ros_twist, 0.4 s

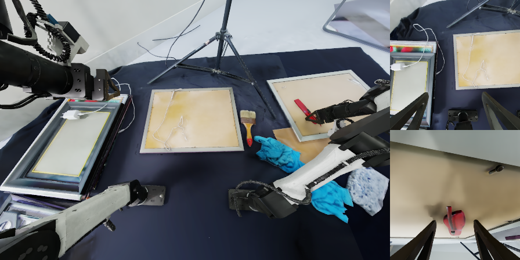R 384 -592 23, 32 12 -94, -34 94 1, 65. L 272 273 309, 48 1 -88, 0 -100 -1, 94. Camera 60 -4 543, 41 4 -91, 4 -100 -2

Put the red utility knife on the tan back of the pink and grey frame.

right_twist: {linear: {x: 0.007, y: 0.000, z: 0.013}, angular: {x: 0.01, y: -0.05, z: 0.01}}
right_gripper: {position: 0.025}
left_twist: {linear: {x: 0.000, y: 0.000, z: 0.000}, angular: {x: 0.00, y: 0.00, z: 0.00}}
left_gripper: {position: 0.094}
